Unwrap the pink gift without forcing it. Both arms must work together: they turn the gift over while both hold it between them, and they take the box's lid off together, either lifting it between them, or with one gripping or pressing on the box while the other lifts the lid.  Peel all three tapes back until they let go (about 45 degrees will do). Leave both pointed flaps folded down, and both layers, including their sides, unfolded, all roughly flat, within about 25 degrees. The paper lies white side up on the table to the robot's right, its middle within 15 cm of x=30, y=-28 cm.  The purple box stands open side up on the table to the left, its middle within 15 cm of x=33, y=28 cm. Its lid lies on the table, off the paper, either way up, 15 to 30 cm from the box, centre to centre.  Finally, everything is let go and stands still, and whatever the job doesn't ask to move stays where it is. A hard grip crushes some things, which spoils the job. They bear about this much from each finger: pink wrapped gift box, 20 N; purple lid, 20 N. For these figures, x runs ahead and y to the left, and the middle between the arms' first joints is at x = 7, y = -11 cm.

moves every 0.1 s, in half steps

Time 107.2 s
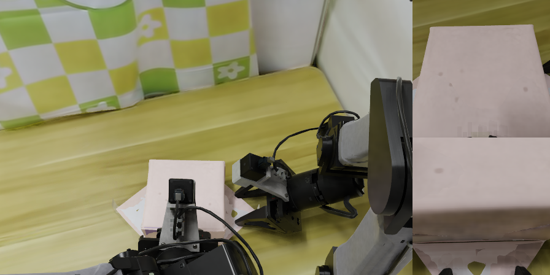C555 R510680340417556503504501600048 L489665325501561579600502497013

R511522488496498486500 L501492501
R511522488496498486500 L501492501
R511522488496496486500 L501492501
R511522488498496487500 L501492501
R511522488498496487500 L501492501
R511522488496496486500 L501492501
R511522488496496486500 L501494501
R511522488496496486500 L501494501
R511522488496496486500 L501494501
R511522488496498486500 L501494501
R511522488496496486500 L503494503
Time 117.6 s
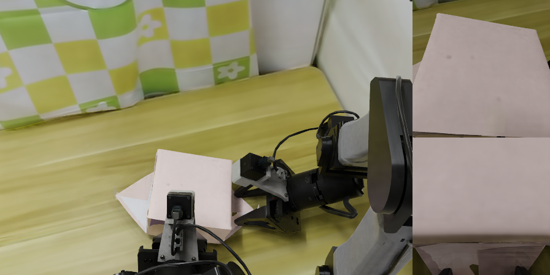C555 R510680341417556503504501600048 L489666325504551586600501495024

R512524487498498485500 L497512497
R512524487498498485500 L498518496
R513524485496496483500 L495526493
R513524485496496483500 L495528485
R513524485496496483500 L493530475
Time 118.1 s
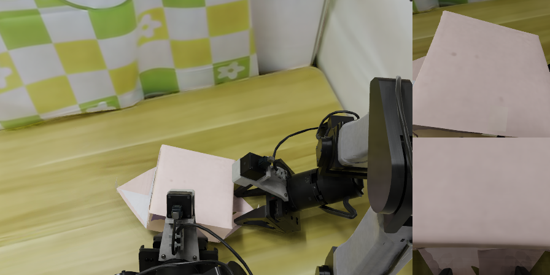C555 R510680341417555504505501600048 L489665325503549587600499497024

R513524485496496483500 L493522469492502506500
R513524485496496483500 L491514465486502506500
R513522485496496483500 L490504469472504510500
R513522485496496483500 L493492472458506511500
R513522485496496483500 L493494478443510513500
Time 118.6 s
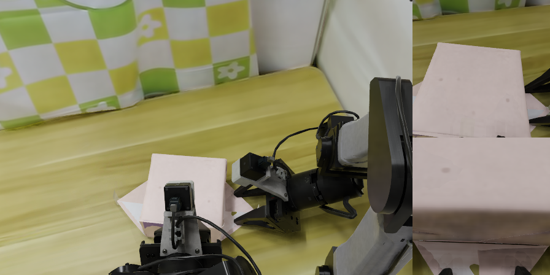C555 R510680341417555504505501600048 L491657326503549587600493500024

R513522485496496483500 L485510481430512518500
R513522485495496485500 L479536476422514521500
R513522485496496483500 L481550467416518524500
R513522485496496483500 L485562454429522522500
R513522485496496483500 L490568445442522523500
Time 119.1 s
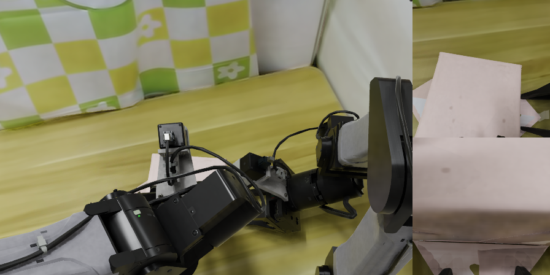C555 R510680341417555504505501600048 L490650332503569572600491504024

R513522485495496485500 L491576438453522522500
R513522485496496483500 L494568444461518519500
R513522485496496483500 L496558451467516516500
R513522485495496485500 L496556453470514516500
R513522485496496483500 L496548459472512513500
